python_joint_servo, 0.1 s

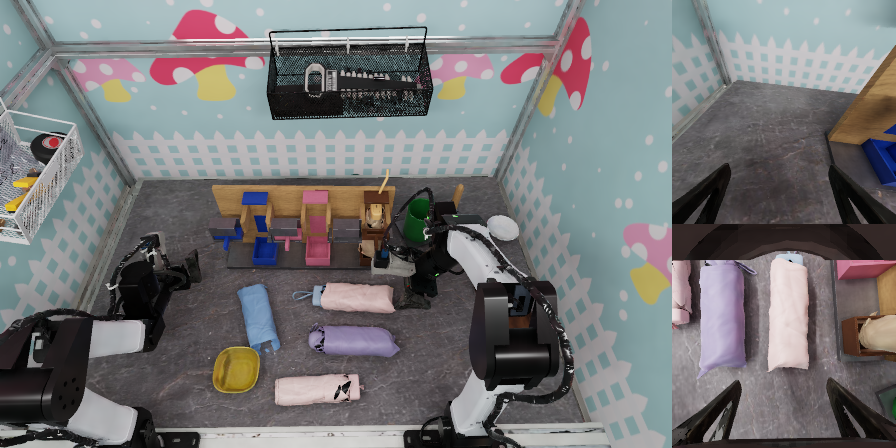R joints 1 98 71 -62 -30 -86, 308 -213 94, 1 49 -87, 100 -5 -2, 92. L joints 1 89 23 47 -2 -5, 397 314 95, 94 4 -33, 7 -99 8, 96. Camera -116 -70 882, 61 0 -79, -1 -100 0
right.servo_j([0.019, 1.706, 1.243, -1.074, -0.520, -1.494])
right.gripper.move(0.092)
left.servo_j([0.010, 1.545, 0.395, 0.816, -0.033, -0.092])
left.gripper.move(0.096)

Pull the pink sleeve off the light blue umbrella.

right.servo_j([0.076, 1.736, 1.135, -0.877, -0.514, -1.403])
right.gripper.move(0.091)
